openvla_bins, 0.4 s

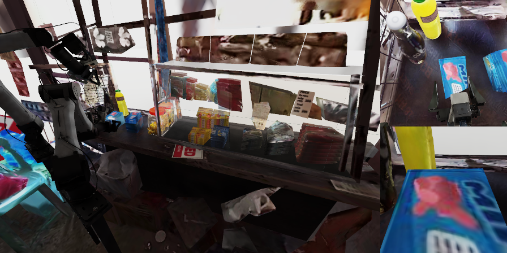R -480 -26 938, 24 -29 93, 97 12 -21, 91. L -515 -230 791, 20 46 86, 93 17 -31, 91. Camera 469, -1 -87 -50

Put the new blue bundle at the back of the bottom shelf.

127 128 128 128 129 129 79 128 128 128 128 128 128 252
